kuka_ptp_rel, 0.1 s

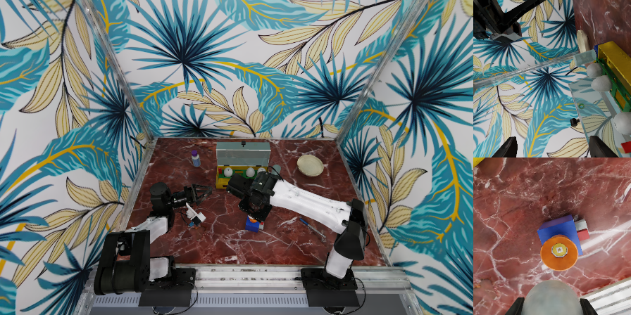R joints 61 102 96 -79 9 94, 196 -16 172, 15 0 -99, -55 -83 -8, 44. L joints 4 76 19 50 73 113, 275 156 192, 35 -94 -4, 24 13 -96, 58. Camera -106 55 889, 62 -1 -78, 0 -100 1

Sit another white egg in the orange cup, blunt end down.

R: PTP_REL {A1 1.51, A2 1.20, A3 0.25, A4 -0.88, A5 3.19, A6 1.12}
R: GRIP(40.6)
L: PTP_REL {A1 -0.05, A2 -0.04, A3 -0.05, A4 0.01, A5 -0.05, A6 -0.02}
L: GRIP(58.6)
